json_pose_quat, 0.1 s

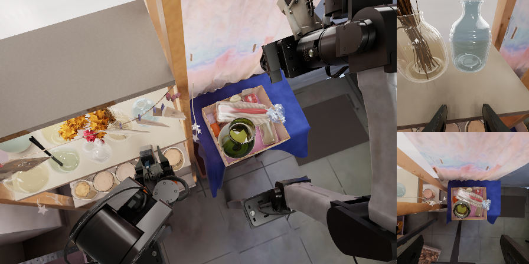R 278 -271 309, 48 0 -88, 2 -100 1, 92. L 262 66 26, 95 -10 -30, -10 -99 -1, 44. Camera 70 -3 751, 26 -11 -96, -36 -93 1
{"right": {"position": [0.278, -0.271, 0.309], "rotation": [0.001, 0.969, 0.009, 0.248], "gripper": 0.092}, "left": {"position": [0.262, 0.066, 0.026], "rotation": [0.027, 0.805, -0.044, 0.591], "gripper": 0.044}}

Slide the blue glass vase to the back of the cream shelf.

{"left": {"position": [0.266, 0.060, 0.029], "rotation": [0.031, 0.803, -0.047, 0.593]}}
